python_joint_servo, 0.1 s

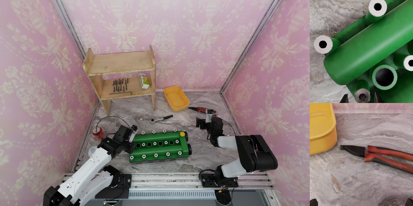R joints 3 87 22 39 1 2, 380 -289 89, 90 3 -44, 2 -100 -2, 95. L joints -27 49 35 -50 0 0, 182 211 110, 39 -20 -90, -46 -89 0, 30. Camera -122 66 885, 63 0 -77, 0 -100 0
right.servo_j([0.056, 1.516, 0.381, 0.685, 0.013, 0.029])
right.gripper.move(0.095)
left.servo_j([-0.477, 0.862, 0.617, -0.874, -0.005, 0.001])
left.gripper.move(0.030)

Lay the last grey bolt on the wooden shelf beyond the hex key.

left.servo_j([-0.478, 0.870, 0.619, -0.886, -0.005, 0.003])
